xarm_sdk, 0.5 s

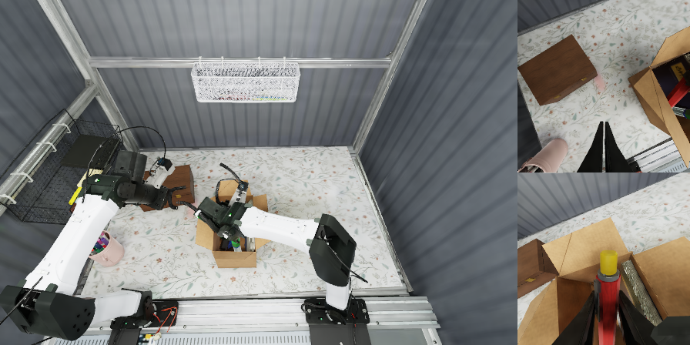R 300 18 166, 76 -7 -65, -25 -95 -20, 29. L 300 242 238, 46 -20 -86, -40 -92 0, 0. Camera -128 -49 877, 64 -1 -77, -2 -100 0
right.set_servo_cartesian([300.4, 18.0, 166.4, -162.9, -47.5, -27.5])
right.set_gripper_position(265)
left.set_servo_cartesian([299.9, 242.3, 238.5, -179.8, -30.3, -23.7])
left.set_gripper_position(0)

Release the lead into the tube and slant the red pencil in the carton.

right.set_servo_cartesian([301.2, 10.0, 153.2, -167.2, -46.6, -26.1])
right.set_gripper_position(0)
left.set_servo_cartesian([301.7, 241.6, 236.4, -179.9, -29.9, -23.6])
